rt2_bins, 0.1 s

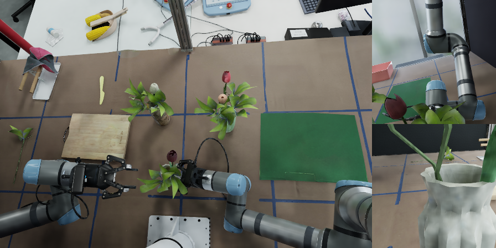R 297 30 76, 17 90 -40, 98 -19 0, 59. L 248 97 333, -2 -95 -32, -97 9 -21, 53. Camera 166 -193 1093, 33 15 -93, 3 -99 -15

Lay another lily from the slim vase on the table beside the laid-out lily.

0 128 128 128 128 128 128 200 125 129 123 131 126 134 29
